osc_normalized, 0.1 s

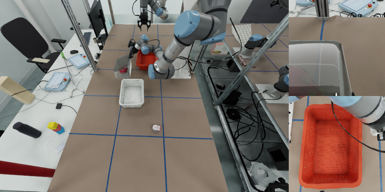R 395 -266 342, 1 16 -99, 100 -1 0, 70. L 578 -79 124, 64 -1 -77, -1 -100 0, 22. Camera 337 1120 1022, 3 -58 -81, -100 -3 -2

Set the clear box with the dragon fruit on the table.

[0.013, 0.005, -0.011, 0.000, 0.000, 0.000, -0.59, -0.030, 0.004, -0.001, 0.000, 0.000, 0.000, 0.50]
